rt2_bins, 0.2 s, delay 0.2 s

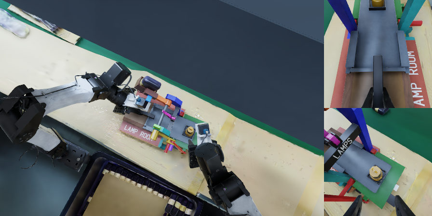R 242 -69 143, 51 46 -72, 61 -79 -7, 49. L 264 168 68, 4 -70 -71, -100 -7 1, 14. Camera 64 -26 1053, 24 12 -96, 45 -89 0

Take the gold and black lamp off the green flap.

0 128 128 118 128 127 129 121 128 128 128 128 128 128 255
